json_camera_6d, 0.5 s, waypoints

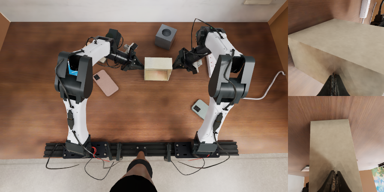R 148 -143 809, -66 33 67, 0 90 -45, 0. L -11 -146 813, 85 30 42, 51 -29 -81, 0. Camera 806, 1 -34 -94
{"right": {"position": [0.148, -0.143, 0.809], "rotation": [0.749, 0.296, 0.593, -0.001, 0.895, -0.446], "gripper": 0.000}, "left": {"position": [-0.011, -0.146, 0.813], "rotation": [0.119, -0.907, 0.404, 0.507, -0.295, -0.810], "gripper": 0.000}}

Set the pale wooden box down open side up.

{"right": {"position": [0.171, -0.140, 0.803], "rotation": [0.715, 0.312, 0.626, 0.015, 0.888, -0.459], "gripper": 0.000}, "left": {"position": [-0.043, -0.139, 0.808], "rotation": [0.138, -0.900, 0.414, 0.494, -0.300, -0.816], "gripper": 0.000}}
